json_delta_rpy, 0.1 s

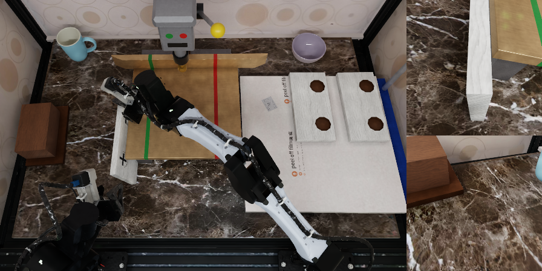R 445 251 125, 30 86 -42, 95 -30 6, 0. L 189 244 112, 82 -15 -55, 3 -95 30, 57. Camera -6 -15 942, 39 1 -92, 0 -100 -1

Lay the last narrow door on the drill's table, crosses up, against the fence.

{"right": {"position": {"x": -0.1, "y": 0.2, "z": -0.5}, "rotation": {"roll": -0.2, "pitch": 0.2, "yaw": 0.0}}, "left": {"position": {"x": 4.2, "y": -2.9, "z": -3.5}, "rotation": {"roll": 0.1, "pitch": 0.1, "yaw": -0.7}, "grip": 0.63}}
